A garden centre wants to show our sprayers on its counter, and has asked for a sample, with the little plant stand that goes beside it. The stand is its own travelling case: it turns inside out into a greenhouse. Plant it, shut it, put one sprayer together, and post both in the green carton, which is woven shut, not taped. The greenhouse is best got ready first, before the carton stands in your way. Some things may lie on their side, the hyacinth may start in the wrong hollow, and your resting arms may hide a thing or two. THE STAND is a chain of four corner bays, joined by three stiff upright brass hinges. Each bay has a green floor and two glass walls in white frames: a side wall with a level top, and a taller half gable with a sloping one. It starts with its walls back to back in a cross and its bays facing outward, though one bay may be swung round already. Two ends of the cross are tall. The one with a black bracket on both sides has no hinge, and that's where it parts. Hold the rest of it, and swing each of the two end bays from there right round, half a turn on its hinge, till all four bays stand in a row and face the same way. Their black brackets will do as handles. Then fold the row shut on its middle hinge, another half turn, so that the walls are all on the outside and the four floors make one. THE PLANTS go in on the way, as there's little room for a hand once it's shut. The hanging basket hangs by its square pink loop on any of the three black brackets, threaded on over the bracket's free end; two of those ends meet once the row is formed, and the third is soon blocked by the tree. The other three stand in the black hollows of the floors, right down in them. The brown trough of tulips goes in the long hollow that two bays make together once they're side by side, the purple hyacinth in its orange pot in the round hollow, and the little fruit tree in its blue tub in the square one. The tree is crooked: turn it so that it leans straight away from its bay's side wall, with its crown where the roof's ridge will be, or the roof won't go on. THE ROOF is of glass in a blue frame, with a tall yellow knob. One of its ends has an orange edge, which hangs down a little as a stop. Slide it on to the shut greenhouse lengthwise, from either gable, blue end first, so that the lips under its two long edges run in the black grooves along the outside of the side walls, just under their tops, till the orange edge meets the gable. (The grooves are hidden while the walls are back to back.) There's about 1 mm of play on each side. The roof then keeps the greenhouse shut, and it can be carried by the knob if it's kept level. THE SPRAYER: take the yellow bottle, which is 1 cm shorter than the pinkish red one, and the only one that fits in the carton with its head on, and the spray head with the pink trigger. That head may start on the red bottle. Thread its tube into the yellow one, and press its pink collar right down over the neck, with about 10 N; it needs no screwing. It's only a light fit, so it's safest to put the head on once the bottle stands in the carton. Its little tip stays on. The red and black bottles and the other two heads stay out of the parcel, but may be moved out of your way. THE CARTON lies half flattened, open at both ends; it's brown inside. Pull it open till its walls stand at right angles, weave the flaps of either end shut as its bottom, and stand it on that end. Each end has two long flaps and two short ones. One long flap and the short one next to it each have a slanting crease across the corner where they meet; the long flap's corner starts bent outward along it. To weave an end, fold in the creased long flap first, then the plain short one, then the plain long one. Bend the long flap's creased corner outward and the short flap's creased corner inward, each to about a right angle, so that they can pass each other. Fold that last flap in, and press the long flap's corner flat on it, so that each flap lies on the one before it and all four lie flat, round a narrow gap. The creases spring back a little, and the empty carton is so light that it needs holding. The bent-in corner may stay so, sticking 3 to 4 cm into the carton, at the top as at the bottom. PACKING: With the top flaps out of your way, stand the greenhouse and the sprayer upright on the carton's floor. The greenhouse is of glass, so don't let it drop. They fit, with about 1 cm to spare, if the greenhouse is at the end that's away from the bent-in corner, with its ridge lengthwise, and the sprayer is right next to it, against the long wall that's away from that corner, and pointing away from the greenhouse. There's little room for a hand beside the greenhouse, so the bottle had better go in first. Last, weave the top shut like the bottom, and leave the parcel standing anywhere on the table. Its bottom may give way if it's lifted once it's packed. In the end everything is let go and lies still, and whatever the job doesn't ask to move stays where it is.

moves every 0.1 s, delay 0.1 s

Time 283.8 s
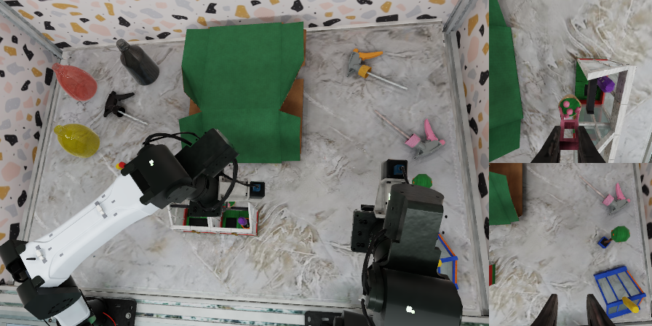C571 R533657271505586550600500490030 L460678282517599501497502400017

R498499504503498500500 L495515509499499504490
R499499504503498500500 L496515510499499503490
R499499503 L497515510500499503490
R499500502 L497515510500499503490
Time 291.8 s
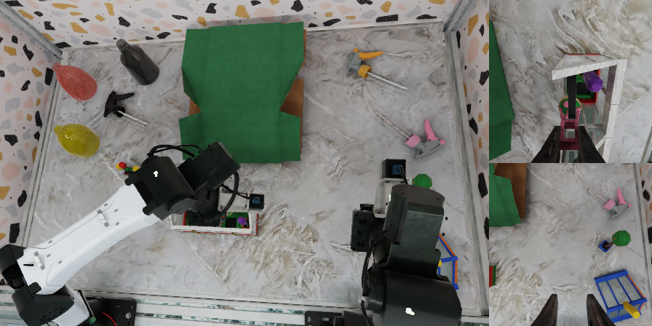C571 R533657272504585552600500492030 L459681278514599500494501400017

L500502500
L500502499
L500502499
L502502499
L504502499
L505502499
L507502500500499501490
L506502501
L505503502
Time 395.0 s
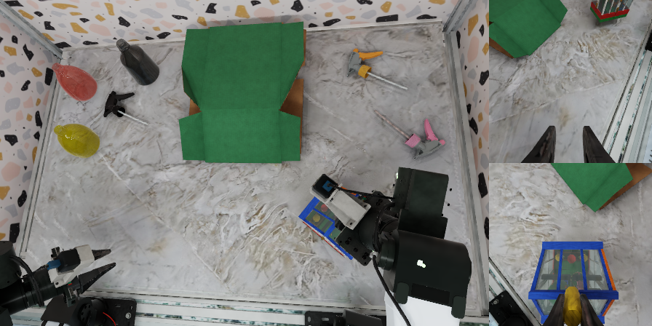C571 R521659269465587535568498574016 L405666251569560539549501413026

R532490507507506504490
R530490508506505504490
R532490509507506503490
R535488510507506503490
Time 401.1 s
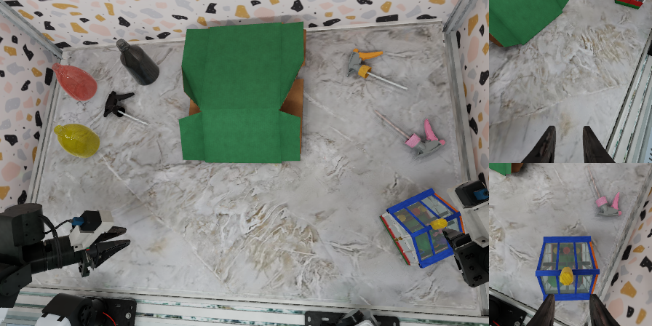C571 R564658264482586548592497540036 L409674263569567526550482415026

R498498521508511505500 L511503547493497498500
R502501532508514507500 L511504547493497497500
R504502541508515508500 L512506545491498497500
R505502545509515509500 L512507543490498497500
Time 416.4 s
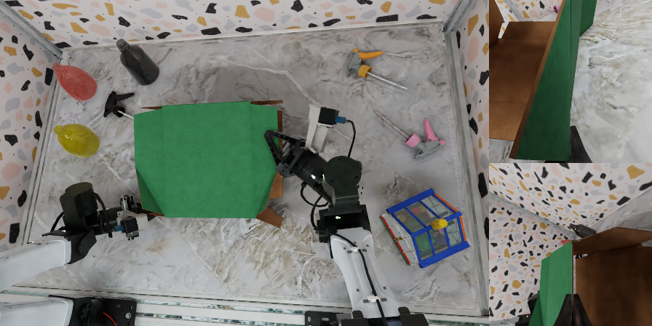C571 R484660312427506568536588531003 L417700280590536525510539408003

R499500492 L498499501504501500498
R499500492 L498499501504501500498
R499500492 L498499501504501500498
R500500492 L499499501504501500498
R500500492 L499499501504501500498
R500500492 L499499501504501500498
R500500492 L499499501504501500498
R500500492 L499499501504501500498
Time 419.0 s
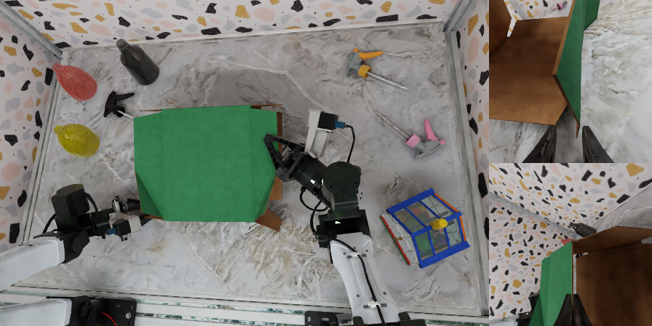C571 R484661310427506569536588530003 L409699282588536532513546412025

R501498500 L493468483487502496492
R501498500 L494466485486501495500
R501497502 L498461485481499494490
R501497505 L504461483476499493490
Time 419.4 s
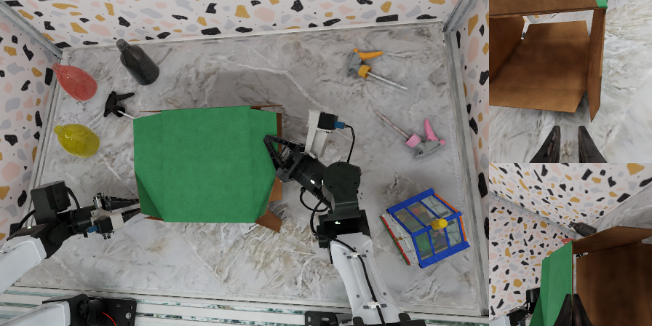C571 R484661309427506568535589530003 L406689282588538530513542410012

R501496506 L506461485475498493500
R501496507 L506460487475497493494
R500495508 L506466486475496494494
R500494509 L505469486476496494500
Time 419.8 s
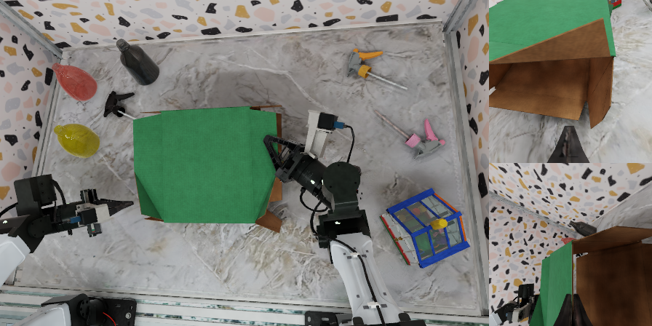C571 R484661309427506568535589530003 L406678281588539526516528405000

R500494509 L505473487479496495500
R500494510 L504478489482497496500
R500494510503501500498 L504482490484498497500
R501494511503501500498 L504483491487498498500
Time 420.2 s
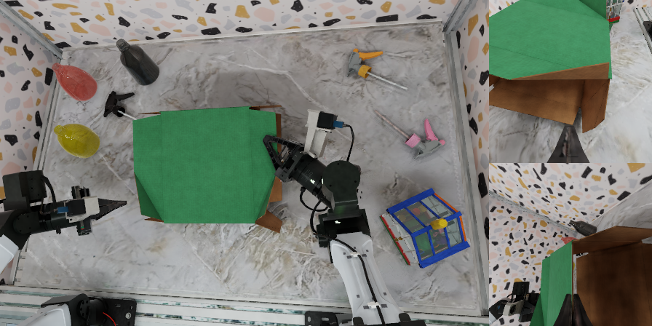C571 R484661309426507567535589529003 L406672280588540524520515403000

R501493511503502499498 L504484492488498498500
R501492511503502499498 L504485492489498498500
R501492512503502499498 L504484493490499498500
R502491512504502499498 L504484493491499499500
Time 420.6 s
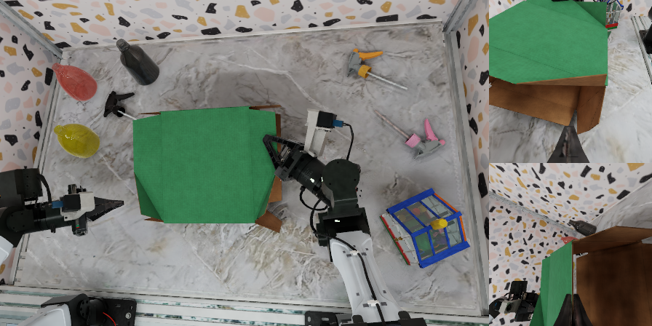C571 R483661310426507567535589529003 L406669280588540523521509403000

R502491512504502499498 L504485493492499499500
R501491511504502499498 L504489493493499499500
R502491511505502499498 L504491493494500499500
R502491511505502499498 L504492494495500500500
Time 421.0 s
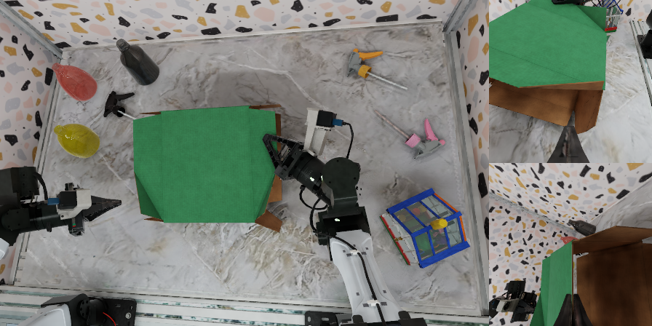C571 R483661310426508567535589528003 L406667279588541523523505403000

R502491511505502499498 L504492495495500500500
R502491511505502499498 L504492495496500500500
R502491511505502500498 L504492495496500500500
R502491511505502499498 L504492495496500500500
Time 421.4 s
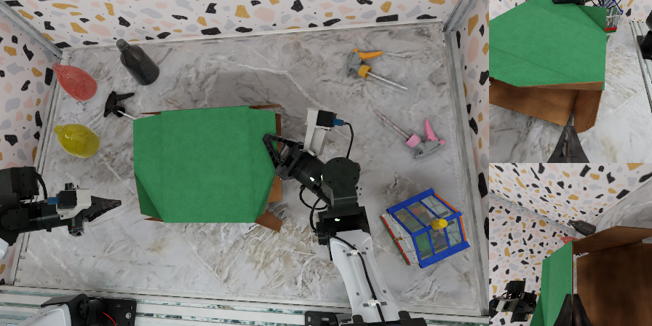C571 R483661310426508567535589528003 L406667279588541522523504403000

R502492509505502499498 L504492495496501500500
R502491508505502500498 L504492495497501499500
R502491507505502500498 L504492495497501499500
R502491508505502500498 L504493495497501499500
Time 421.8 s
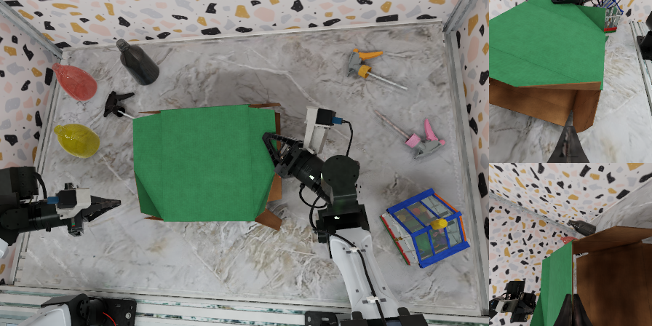C571 R483661311426508567535589528003 L406667279588541522523504403000

R503491508505502500498 L504493495497501499500
R502491507505502500498 L504493495497501499500
R502491507505502500498 L504493495497501499500
R502491507505502500498 L504493495497501499500
R503491507505502500498 L504494495
R503491507505502500498 L504495496
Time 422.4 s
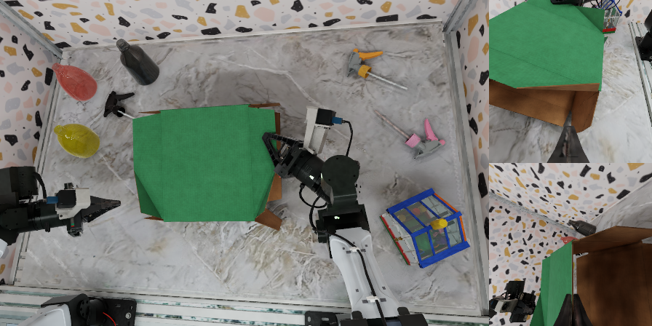C571 R483661311426508567535589528003 L406666279588541521522502403000

R503492507504502499498 L502497497
R502492507504502499498 L501497498
R503493507504502499498 L501497499
R503494506503502500498 L501497499
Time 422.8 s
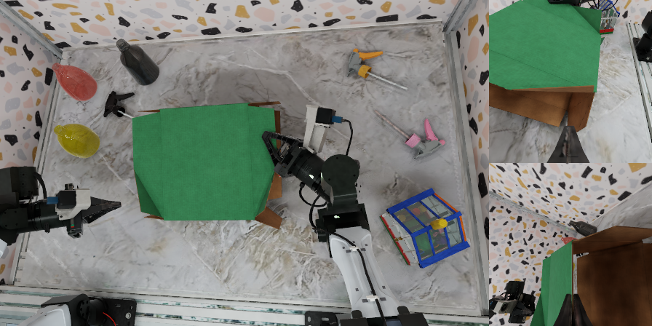C571 R483660311426507567535589530003 L406666278589542520522501402000

R503495506503502500498 L501497500
R503495505503502500498 L501497500
R503495506503502500498 L501497500
R503495505503502500498 L501497500
R503495505503502500498 L501497500
R503495505503502500498 L501497500
R503495505503502500498 L501498500
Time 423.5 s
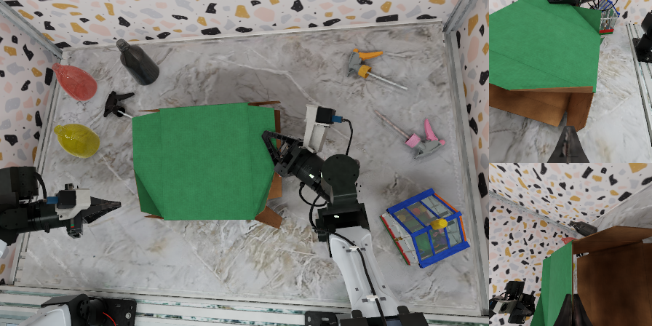C571 R483660311426507567535589530003 L407666278589542521522501402000

R503495505503502500498
R503495505502502500498
R502496504
R502496503
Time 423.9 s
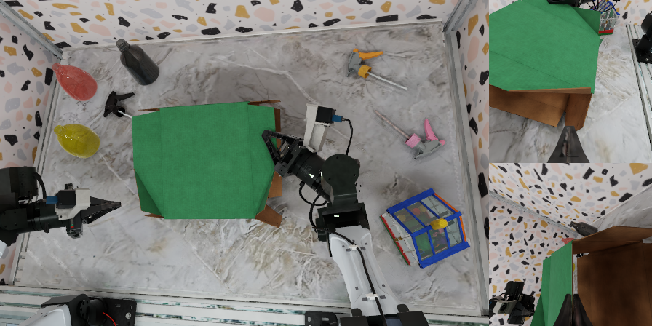C571 R483660312426506567535588531003 L407665278589541520522501403000

R502497503
R502498503
R502498502
R502498502
R502498502
R502498502 L500510499504501501514
R502498502 L499520500508502501507
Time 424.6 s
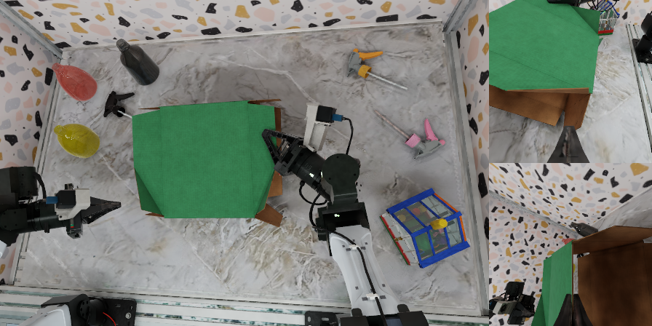C571 R483659312426506567535588531003 L407665278589541521522501403003

R502498502 L499535499513503502508
R501498502 L499545500516504502500
R501499502 L498535503516504502500
L498534506519505502507
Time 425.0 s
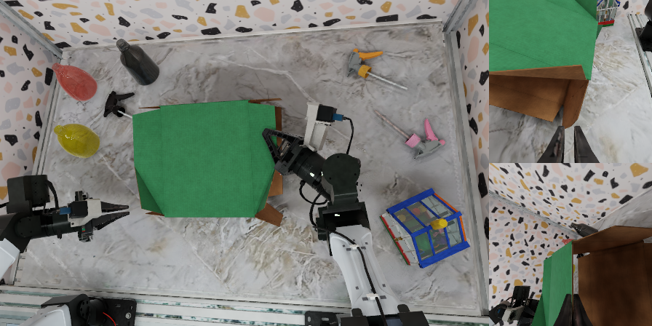C571 R483659312426506568535588531003 L407675276589541521520508402010

L498535508520505502507
L498535504517504501500
L498532504517504501506
L497526506517503501506
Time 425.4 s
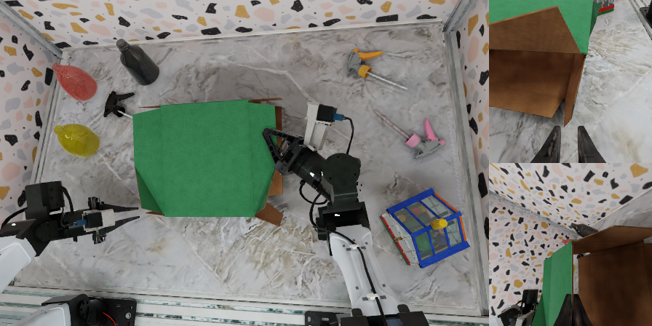C571 R484659312427505568535588531003 L407686276589539523515522404018

L498524505515503501500
L498522503513503501500
L498516502511502500500
L501512502508501500500
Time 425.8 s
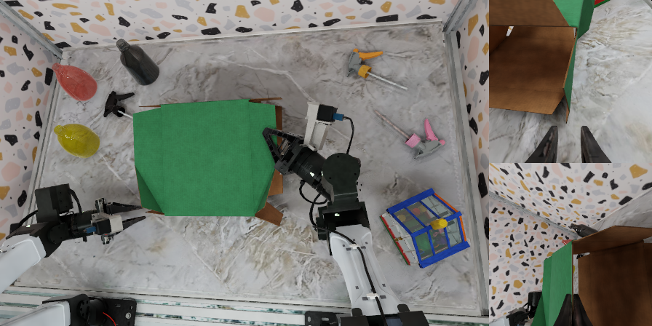C571 R484659313427505568535588531003 L407693278590537525511535407022

L503510501505501499500
L505510501503501499500
L507511500
L508511498
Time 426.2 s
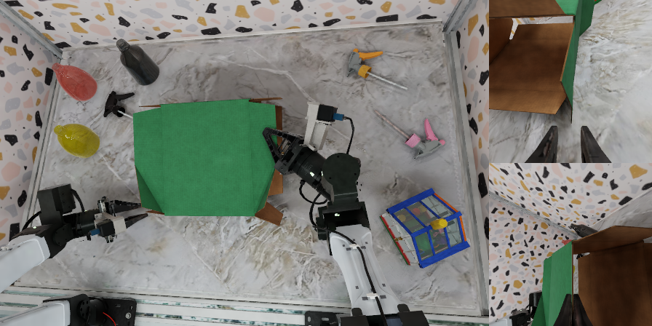C571 R484659313427505568535588531003 L408694279590536526510542410022

L507511498499500499500
L504510499
L502510498
L500509498
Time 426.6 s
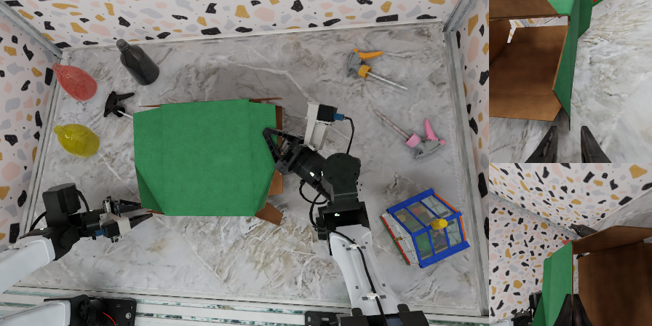C571 R484659313427505568535588531003 L410695280590534526510543410022

L500509496
L500510495497499500500
L500510495497499500500
L500510495496499500500
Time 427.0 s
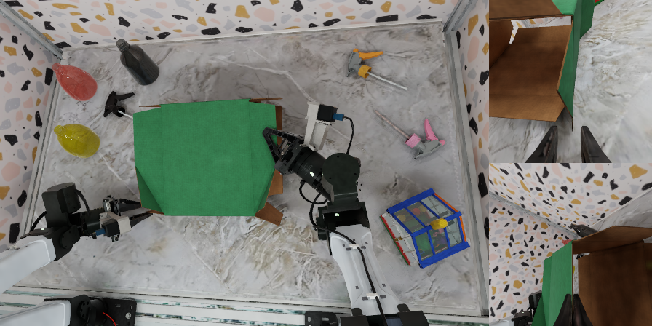C571 R484659313427505568535588531003 L410695280590534527510544411022

L500509495496499500500
L500509495496500500500
L500509495497500500500
L500509495497500500500
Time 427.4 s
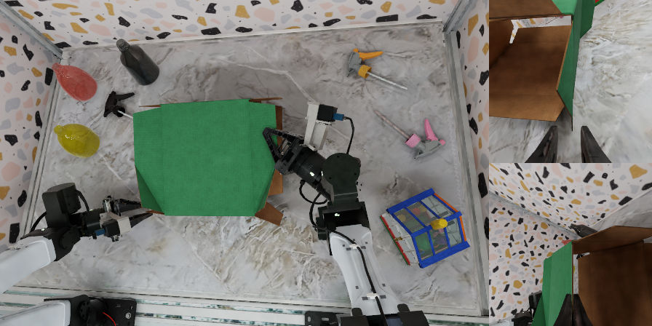C571 R484659313427505568535588531003 L410695280590534527511543410022

L500509495497500500500
L500509495497500500500
L500509495497500500500
L500508495
L500508495
L500507495
L500507496
L500507496
L500507496
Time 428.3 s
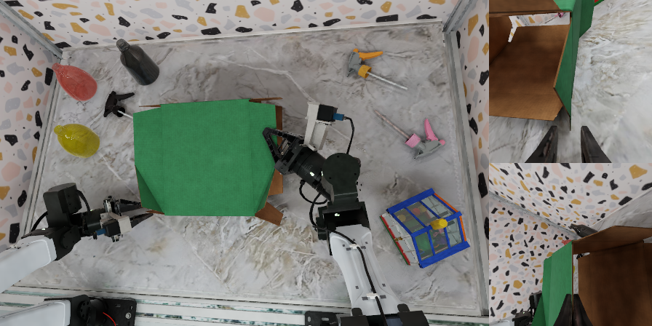C571 R484659313427505568535588531003 L410696280590534526511542410022

L500506496
L500506496
L500505497
L500504498
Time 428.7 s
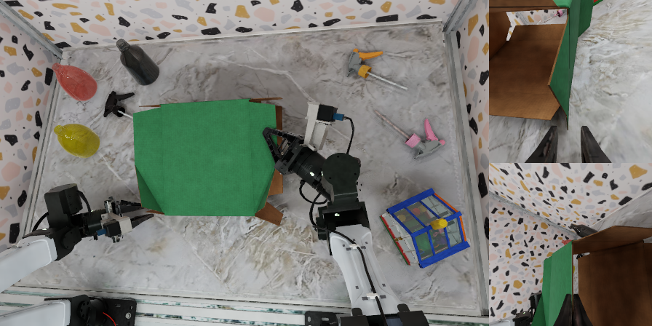C571 R484659313427505568535588531003 L410696279590534526511541410022

L500503498
L500503497
L500503497
L500503497
L500503497
L500503498
L499503498
L499502499
hold
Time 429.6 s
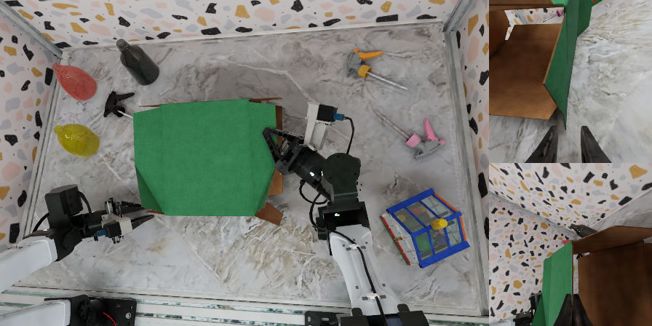C571 R484659313427505568535588531003 L410697279590534526510541409022

L505504504
L510506507
L513507510500499499500
L508504511
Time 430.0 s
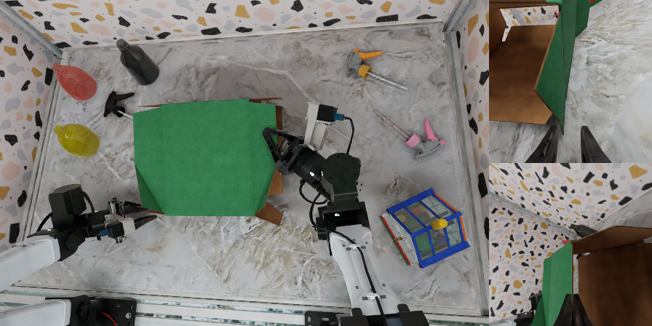C571 R484659313427505568535588531003 L412698279591534524509540409022

L505502512501497500500
L505501511502497501500
L507502509
L507504508
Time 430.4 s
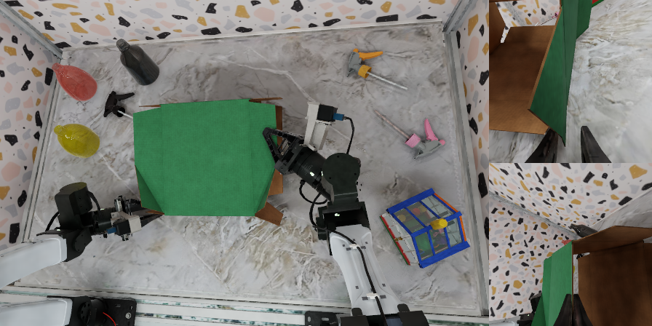C571 R484659313427505568535588531003 L416699280591533524509541409022

L506504509500497501500
L505504509500497501500
L503502508500497501500
L501501507500497501500
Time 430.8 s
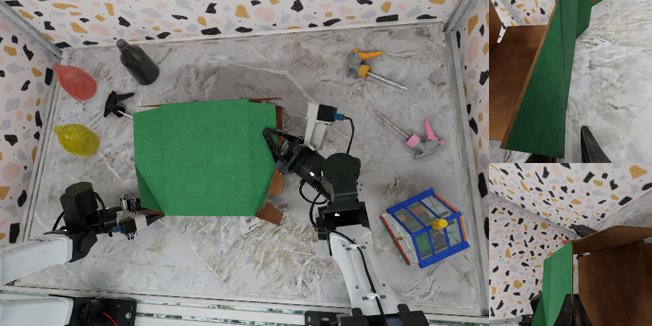C571 R484659313427505568535588531003 L418700281591533524509541409022

L499501506
L499501505
L499502504
L499501504
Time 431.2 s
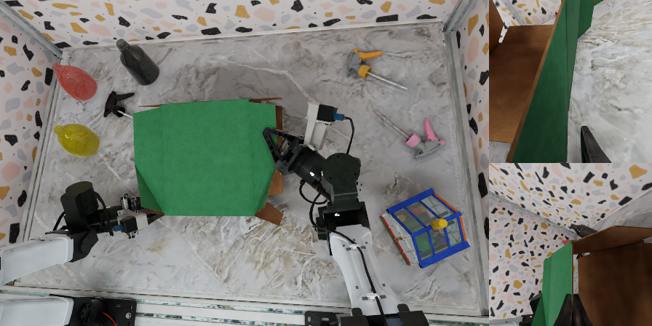C571 R484659313427505568535588531003 L418700282591533525510541409023

L499502504
L499502503
L499502503
L499502503
L499502503
L499501504
L499501503
L500501502
hold
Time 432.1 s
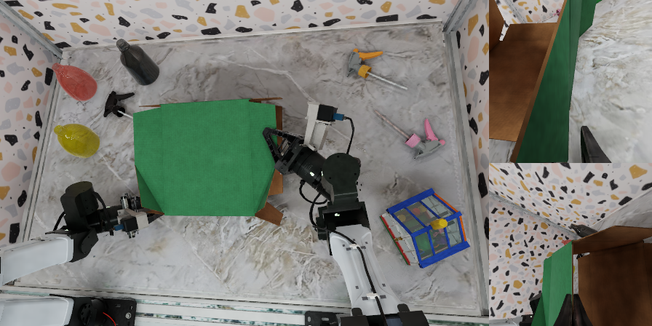C571 R484659313427505568535588531003 L418700282591534526511541409023

hold
L500500500499500500477
L500500498497500500477
L500499497495500500493
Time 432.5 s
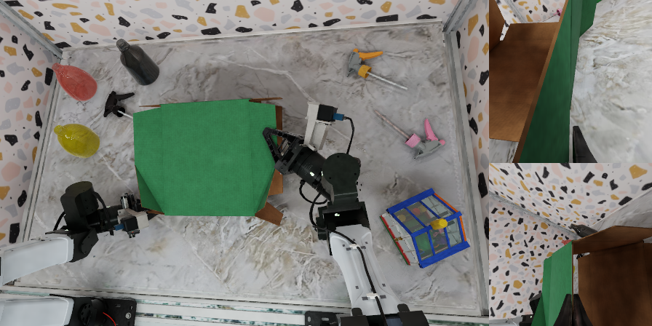C571 R484659313427505568536588531003 L418700282590534526511541409003

L500499495492500500500
L500498493491500500500
L500498493490500500500
L501499493491500499498
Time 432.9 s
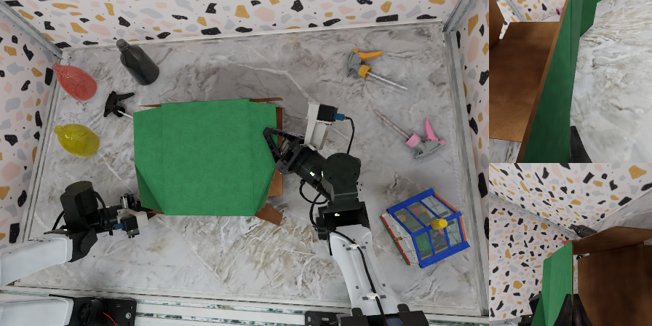C571 R484659313427505568536588531003 L418700282590535525511539408003

L501499494492500499498
L501499495493500499499
L501499496494500499498
L501499496494500499499
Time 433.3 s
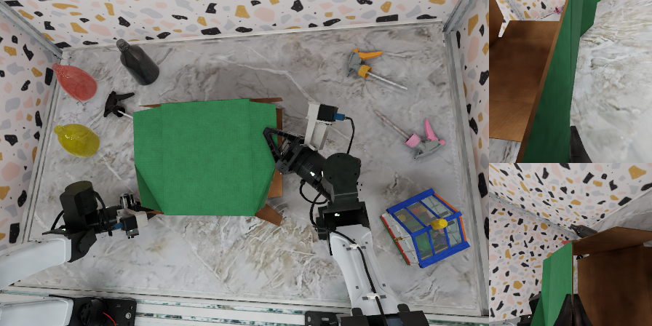C571 R484659313427505568535588531003 L418700281590536525511537408003

L501499496494500499499
L501499496494500499499
L501499496494500499499
L501499496494500499499
L501499496494500499499
L501499496495500499499
L501499496496500499499
